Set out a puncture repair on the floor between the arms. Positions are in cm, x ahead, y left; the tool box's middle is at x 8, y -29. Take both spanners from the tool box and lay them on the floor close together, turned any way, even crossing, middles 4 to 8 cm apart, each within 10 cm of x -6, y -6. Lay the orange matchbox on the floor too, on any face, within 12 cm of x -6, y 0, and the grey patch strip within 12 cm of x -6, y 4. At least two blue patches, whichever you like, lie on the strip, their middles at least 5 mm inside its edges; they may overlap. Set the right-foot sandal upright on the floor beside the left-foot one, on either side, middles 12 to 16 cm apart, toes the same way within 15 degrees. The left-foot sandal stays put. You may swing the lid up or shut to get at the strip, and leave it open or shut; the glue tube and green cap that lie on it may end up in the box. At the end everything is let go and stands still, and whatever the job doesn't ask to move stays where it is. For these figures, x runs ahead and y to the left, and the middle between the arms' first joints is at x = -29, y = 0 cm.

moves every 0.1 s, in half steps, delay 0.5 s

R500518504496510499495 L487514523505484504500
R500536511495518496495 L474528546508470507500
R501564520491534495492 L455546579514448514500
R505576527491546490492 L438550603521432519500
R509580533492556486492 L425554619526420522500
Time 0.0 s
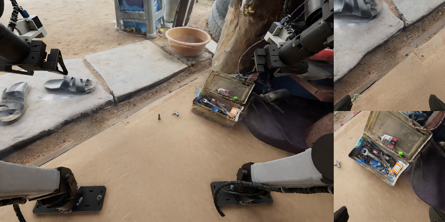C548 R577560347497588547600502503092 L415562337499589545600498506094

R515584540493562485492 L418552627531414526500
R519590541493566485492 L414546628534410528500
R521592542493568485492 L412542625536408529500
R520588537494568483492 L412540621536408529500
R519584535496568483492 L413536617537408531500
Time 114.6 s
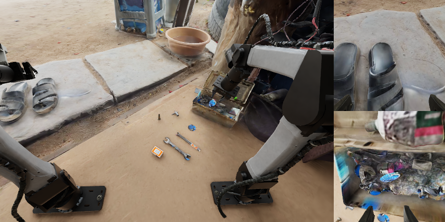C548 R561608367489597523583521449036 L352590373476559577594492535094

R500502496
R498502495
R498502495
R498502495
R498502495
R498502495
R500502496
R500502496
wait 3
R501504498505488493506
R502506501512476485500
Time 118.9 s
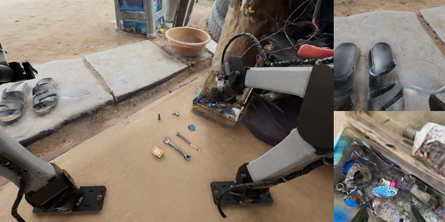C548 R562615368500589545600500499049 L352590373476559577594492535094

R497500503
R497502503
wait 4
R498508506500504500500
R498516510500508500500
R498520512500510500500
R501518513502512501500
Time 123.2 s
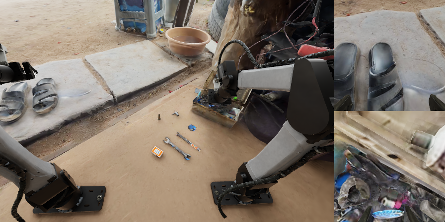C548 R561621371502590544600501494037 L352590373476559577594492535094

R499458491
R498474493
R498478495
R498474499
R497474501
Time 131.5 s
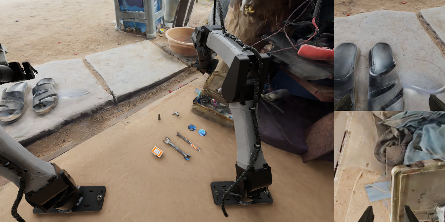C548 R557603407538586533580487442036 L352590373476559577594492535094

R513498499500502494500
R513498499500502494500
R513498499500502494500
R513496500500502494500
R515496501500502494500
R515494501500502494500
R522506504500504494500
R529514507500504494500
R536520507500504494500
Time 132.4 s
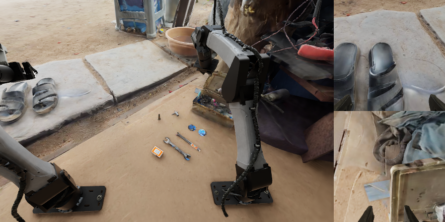C548 R557604407538586533580486442036 L352590373476559577594492535094

R538524508500504494500
R533516510502502494500
R525504514504502495500
R520500514504500495500
R519502511504500495500
R522508510502500494500
R521508508
R519502505
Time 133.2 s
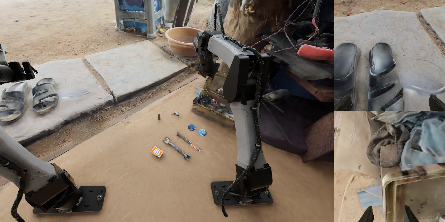C548 R560609407540587531579485440036 L352590373476559577594492535094

R518500504
R516502504500500494495
R516502502500500494495
R516502502500502496494
R515502501500502496494
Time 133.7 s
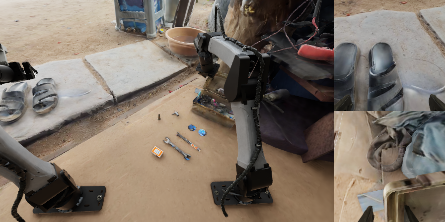C548 R561610409539586532579486440036 L352590373476559577594492535094

R515500501500502496494
R512500502501500496494
R511500504501500498494
R509502505501500498494
R508502507503500499494
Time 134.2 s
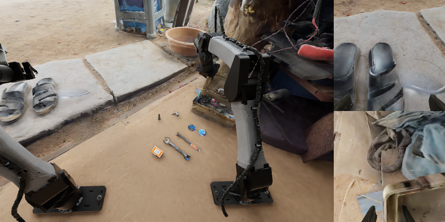C548 R562610409540586532579485440028 L352590373476559577594492535094

R505502508502500501494
R505502508502500501494
R505502508502500501495
R505502508502500501507
R505502508
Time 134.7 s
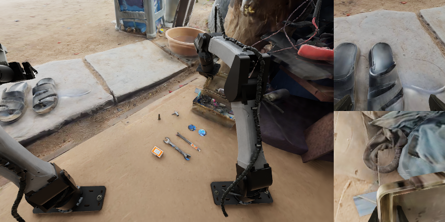C548 R563610408542585531578483440019 L352590373476559577594492535094

R505502508
R505502508
R505502508
R505502508
R505502508
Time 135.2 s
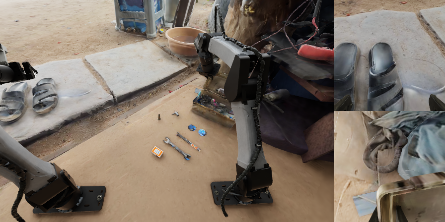C548 R563610408542585531579483440019 L352590373476559577594492535094

R505502508
R505502508
R504502508
R505502508
R504500508
R504500508
R504500508
R504490508
R502478507
R500466506
R499456504507502498500
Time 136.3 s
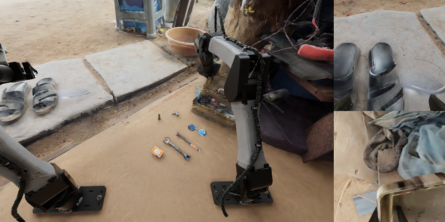C548 R563610408542586531579483441019 L352590373476559577594492535094

R496446500509500499500
R493436497511500498500
R489428489514500497500
R485422484517502494500
R484416475526502486500
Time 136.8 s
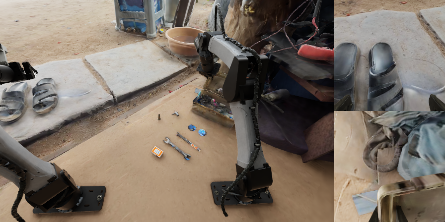C548 R563610408541587528579482441019 L352590373476559577594492535094

R478410466537502482500
R474408460546500475500
R478412462552502470500
R484428464555504467507
R487440467556506465500
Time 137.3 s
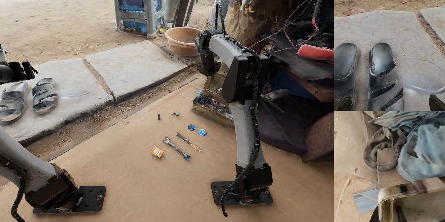C548 R562608408542585530578483440018 L352590373476559577594492535094

R487446465558506464500
R486450463556506464500
R483456459556506465500
R484462458554506465500
R482468457549504467500
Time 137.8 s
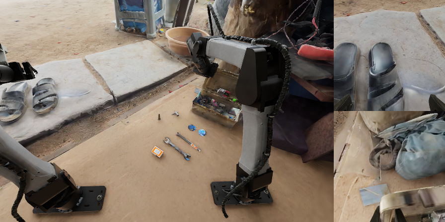C548 R556600400552568552578487439016 L352590373476559577594492535094

R481476454544504469500
R482482457533504476500
R483486459523504483500
R486490463511502487514
R486494465506502489510
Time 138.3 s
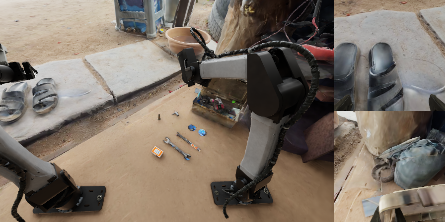C548 R552598394563536569575494435016 L352590373476559577594492535094

R486496463502504494512
R489498462501506496506
R489504455496506499500
R489506451494506500500
R487506448493506502500
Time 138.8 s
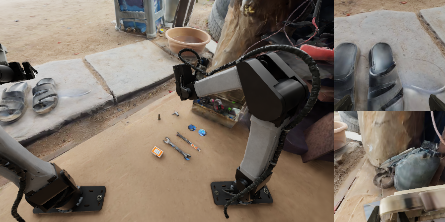C548 R549598390565521574576496435028 L352590373476559577594492535094

R485500449495506502500
R485498449492506504500
R484502447490506505500
R484506445488504504500
R485512443485504505500
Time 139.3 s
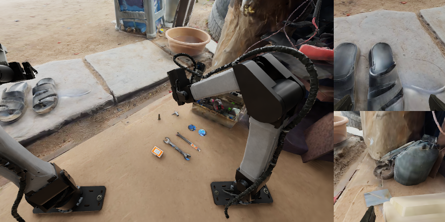C548 R545603384564525573576494435033 L352590373476559577594492535094

R486516441484502503500
R487512444487502501500
R493506455490502498500
R494502459491502496500
R494498464493502495500
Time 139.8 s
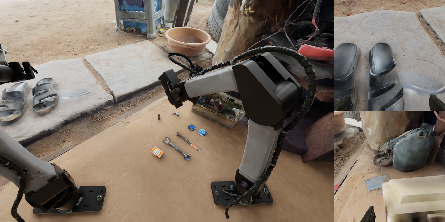C548 R540605378563532570575496434033 L352590373476559577594492535094

R493496463493502495500
R495496468494500493500
R496494471494500493500
R498494471494500493500
R496492471496500494500
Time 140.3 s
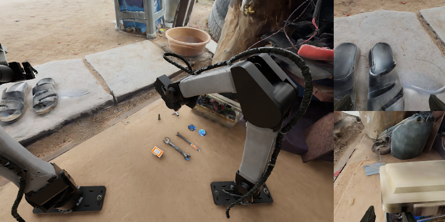C548 R537607372562539568575496434033 L352590373476559577594492535094

R495494468494500493500
R497494473494500493500
R500494478495500492500
R503492482496500492500
R504492484496498492500
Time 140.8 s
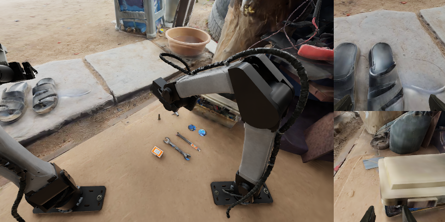C548 R535608369562541567574496433033 L352590373476559577594492535094

R504490484496498492500
R504490484497498490500
R503490486497498490500
R503490486497498490500
R503490486497498490500
